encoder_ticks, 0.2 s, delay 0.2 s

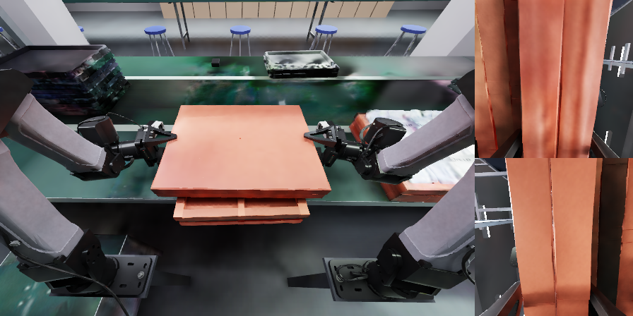R joints -10 111 30 65 -87 75, 318 -191 105, 24 97 0, -2 1 -100, 61. L joints 10 110 31 63 87 -74, 314 195 101, 21 -98 -3, 4 -3 100, 60. Camera -15 2 463, 61 1 -79, 1 -100 -1
1930,3312,2392,2786,1060,2899,61,2157,3304,2395,2764,3034,1203,60

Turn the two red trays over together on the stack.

1930,3308,2394,2760,1059,2881,40,2157,3299,2394,2757,3034,1208,40
